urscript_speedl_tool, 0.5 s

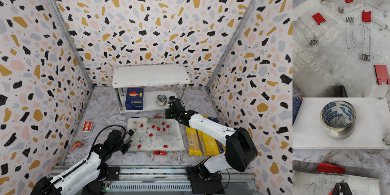R 170 714 487, -15 72 68, 99 9 12, 5. L -93 805 305, 55 69 48, 66 -1 -75, 0. Camera 864, 1 76 65, 100 -1 0

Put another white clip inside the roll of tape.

speedl(in_tool([0.123, -0.018, 0.122, -0.08, 0.70, 0.01]), a=5) # right
rq_move(253) # right
speedl(in_tool([0.000, 0.000, 0.000, 0.00, 0.00, 0.00]), a=5) # left
rq_move(255) # left
